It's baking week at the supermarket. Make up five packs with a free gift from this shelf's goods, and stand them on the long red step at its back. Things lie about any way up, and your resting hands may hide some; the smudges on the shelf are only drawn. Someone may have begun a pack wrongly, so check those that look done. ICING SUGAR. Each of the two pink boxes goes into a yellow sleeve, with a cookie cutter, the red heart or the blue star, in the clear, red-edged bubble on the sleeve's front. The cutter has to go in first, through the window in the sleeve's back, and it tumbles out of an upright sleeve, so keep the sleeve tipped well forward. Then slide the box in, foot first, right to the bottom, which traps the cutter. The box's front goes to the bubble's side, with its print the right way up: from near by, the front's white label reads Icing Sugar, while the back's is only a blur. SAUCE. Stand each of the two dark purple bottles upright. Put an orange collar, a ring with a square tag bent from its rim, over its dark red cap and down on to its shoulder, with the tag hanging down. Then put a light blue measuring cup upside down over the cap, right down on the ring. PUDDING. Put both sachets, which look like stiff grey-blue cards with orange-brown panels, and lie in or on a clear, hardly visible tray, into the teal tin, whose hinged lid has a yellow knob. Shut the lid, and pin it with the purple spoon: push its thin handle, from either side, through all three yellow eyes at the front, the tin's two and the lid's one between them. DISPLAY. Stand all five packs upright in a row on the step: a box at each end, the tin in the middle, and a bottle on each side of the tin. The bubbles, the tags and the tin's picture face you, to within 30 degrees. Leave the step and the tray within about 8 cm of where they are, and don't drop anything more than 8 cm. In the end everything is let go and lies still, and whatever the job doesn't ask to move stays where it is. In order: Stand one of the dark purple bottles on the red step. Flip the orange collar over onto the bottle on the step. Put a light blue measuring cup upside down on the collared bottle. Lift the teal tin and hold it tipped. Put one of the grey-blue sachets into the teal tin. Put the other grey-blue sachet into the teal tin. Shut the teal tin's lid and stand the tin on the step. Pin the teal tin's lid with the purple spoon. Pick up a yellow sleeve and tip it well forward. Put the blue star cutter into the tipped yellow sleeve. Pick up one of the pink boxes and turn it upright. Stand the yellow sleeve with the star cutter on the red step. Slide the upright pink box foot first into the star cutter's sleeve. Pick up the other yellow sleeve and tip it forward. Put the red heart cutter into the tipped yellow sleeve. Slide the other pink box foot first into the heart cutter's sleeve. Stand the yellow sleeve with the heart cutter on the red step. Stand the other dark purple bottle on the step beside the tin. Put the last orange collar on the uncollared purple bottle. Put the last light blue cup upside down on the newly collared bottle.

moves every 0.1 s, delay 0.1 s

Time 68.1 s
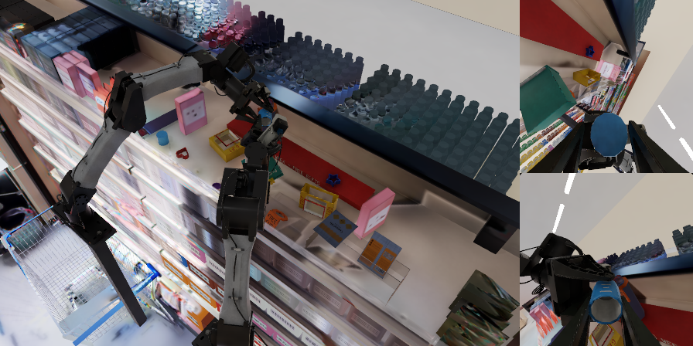C549 R505698469513481597586551498038 L507701469575543450551414502059

L500499500500500500495
L500499500500500500495
L500499500500500500491
L500499501500500500491
L500499500500500500491
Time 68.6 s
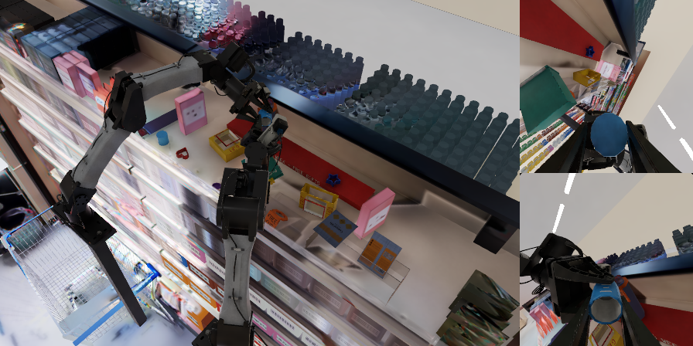C549 R505698469513481597586551498038 L507701469575543450551414502047

L500499500500500500491
L500499500500500500491
L500499500500500500491
L500499500500500500491
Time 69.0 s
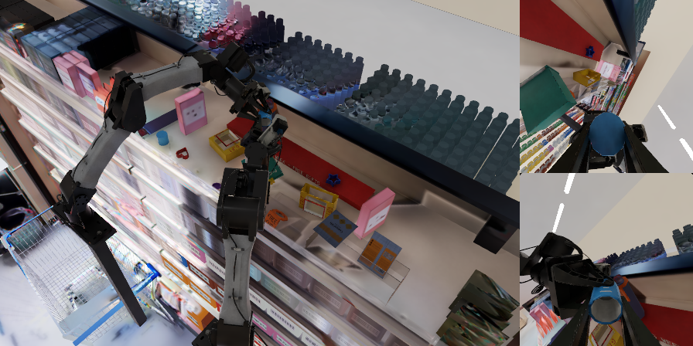C549 R505699469513481597586551498038 L507701469575543450551414502038

L500499500500500500495
L500499500500500500495
L500499500500500500495
L500499500500500500506
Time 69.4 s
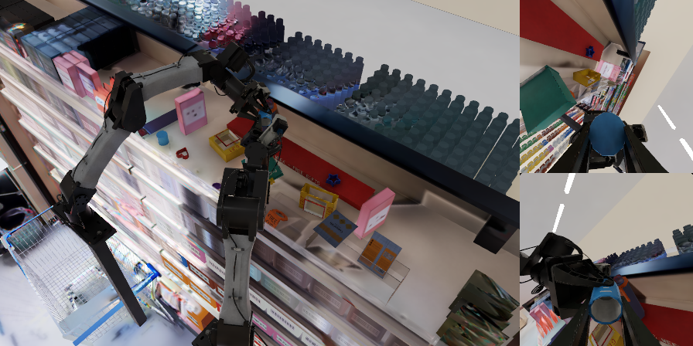C549 R505698469513481597586551498038 L507701469575543450551414502037

hold
hold
hold
R500500500500500500521
R500500500499500500521
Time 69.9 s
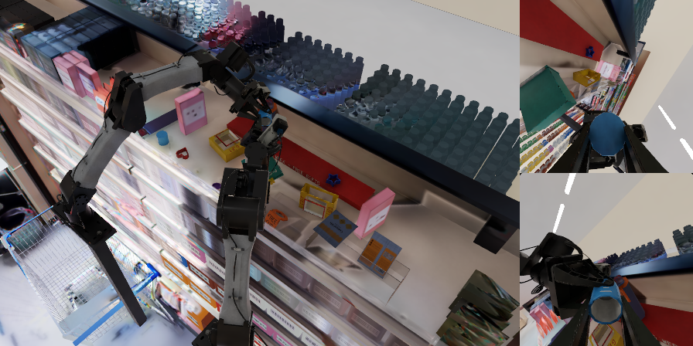C549 R505698469513481597586551498052 L507700469575544450551414502037

R500500500499500500512
hold
hold
hold
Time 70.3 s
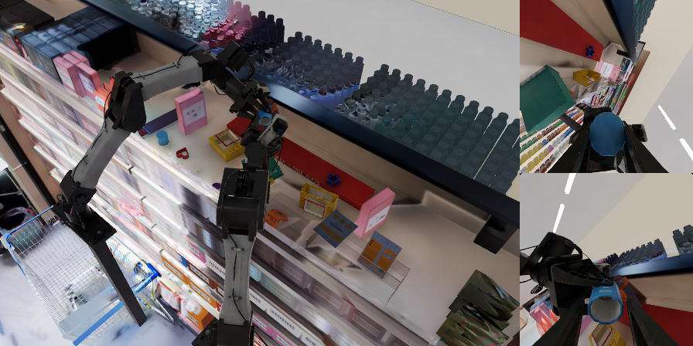C549 R505699469513481597586551498058 L507700469575544450551414502037

hold
R500498500
R500498499
R500497499
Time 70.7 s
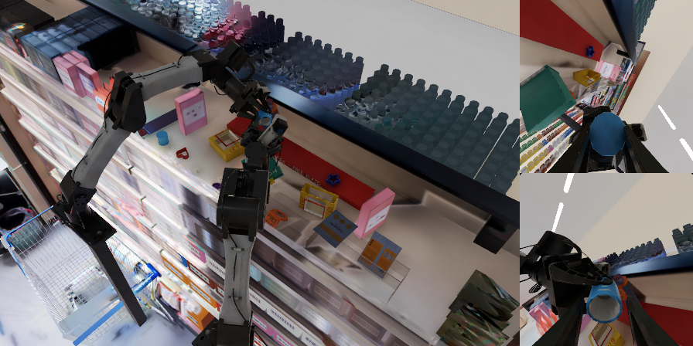C549 R505699470513482597586551498058 L507700469575544450551414502037

R500497499
R500497499
R500497499
R499498499
R499498500
R500497499
R500498499
R500498499
R500498500
R499502492
R497506485499500500500
R496511472
R495513463
R495512466
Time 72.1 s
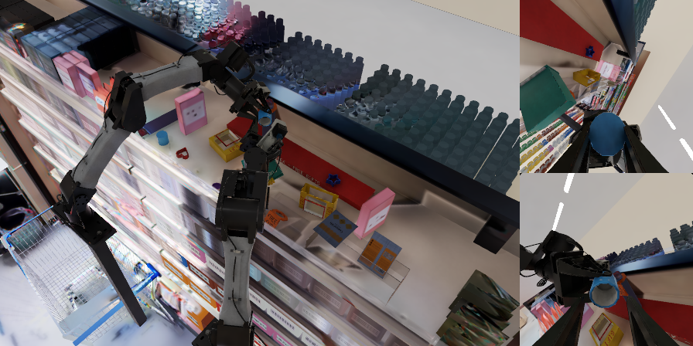C549 R504701461513482597586550498058 L507700469575544450551414502037

R495509473 L500500502501500500500
R496507479 L499500504503499500500
R496505486 L499500515510496500500
R497504492 L498501525516493501500
